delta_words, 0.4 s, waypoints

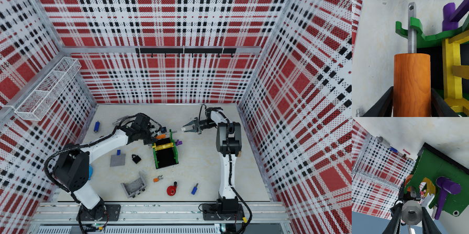R 60 759 546, -96 26 -9, 22 51 -83, 28. L -118 760 499, 42 78 46, 21 40 -89, 48. Camera 879, 0 76 65, 100 0 0

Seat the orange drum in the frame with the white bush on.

R left 1 tipaway 0 close 28 L down 1 away 3 tipaway 1 close 45
